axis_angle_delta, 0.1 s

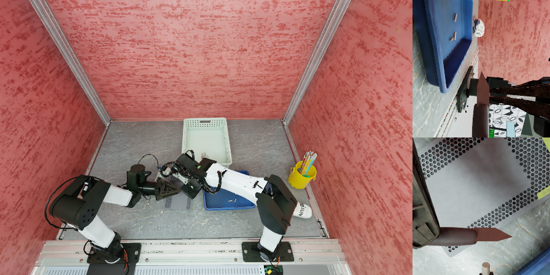R 223 6 106, 17 24 -96, 82 -57 0, 3. L 218 65 103, -5 -99 -14, 1 -14 99, 10. Camera -133 -58 888, 64 -1 -77, -1 -100 0

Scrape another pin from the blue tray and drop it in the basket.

right position: 1.2 1.0 -0.2; rotation: 0.77 -0.52 -0.37 2.6; gripper: 0.0
left position: 0.0 0.0 0.0; gripper: 0.0
